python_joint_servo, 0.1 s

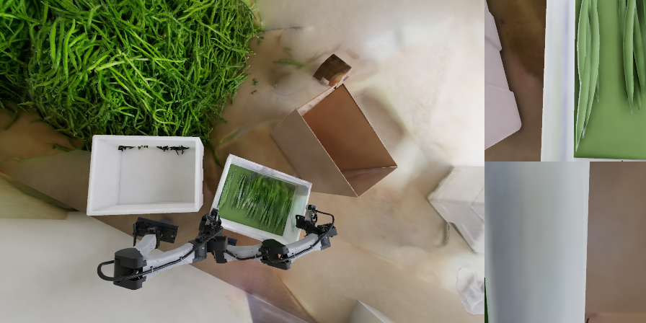R joints -63 150 138 -76 -15 -60, 268 -605 213, 26 8 -96, -4 -99 -9, 23. L joints -74 91 56 -42 -31 -69, 167 -103 263, 55 -4 -84, -4 -100 2, 56. Camera 362 -82 1232, 14 -10 -99, 25 -96 13
right.servo_j([-1.105, 2.615, 2.407, -1.327, -0.262, -1.050])
right.gripper.move(0.023)
left.servo_j([-1.296, 1.596, 0.975, -0.734, -0.533, -1.200])
left.gripper.move(0.056)

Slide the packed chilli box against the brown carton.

right.servo_j([-1.111, 2.621, 2.419, -1.335, -0.265, -1.053])
right.gripper.move(0.000)
left.servo_j([-1.241, 1.648, 0.921, -0.622, -0.504, -1.121])
left.gripper.move(0.043)
